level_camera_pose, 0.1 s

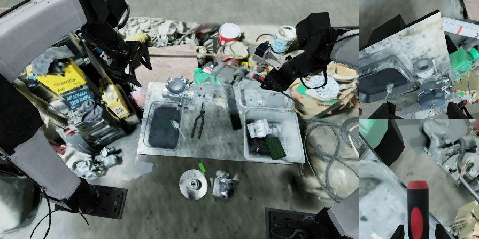R 265 522 347, -25 94 24, 70 1 71, 34. L -143 432 333, 37 93 -7, 46 -12 88, 65. Camera 562, -7 92 39, 100 7 0
R566630337475594524570501571034 L464608333537593493546488588065

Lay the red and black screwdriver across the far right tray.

R565624337472593524569502573035
